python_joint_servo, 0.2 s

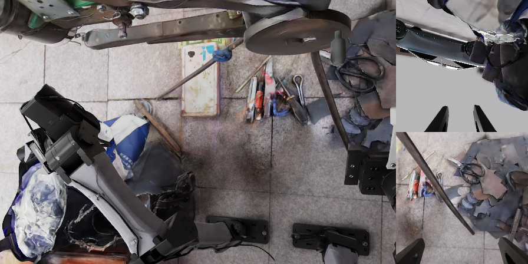R joints -12 76 99 -84 -7 -11, 276 -173 309, 49 2 -87, 1 -100 -2, 92. L joints 38 112 128 -63 -75 117, 236 522 394, -45 87 -17, -83 -49 -27, 32. Camera 300 -1 855, 1 30 -96, 0 -96 -30
right.servo_j([-0.215, 1.320, 1.723, -1.462, -0.114, -0.195])
right.gripper.move(0.092)
left.servo_j([0.657, 1.963, 2.228, -1.096, -1.316, 2.037])
left.gripper.move(0.032)

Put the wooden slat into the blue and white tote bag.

left.servo_j([0.606, 1.796, 2.086, -1.031, -1.221, 1.774])
left.gripper.move(0.036)
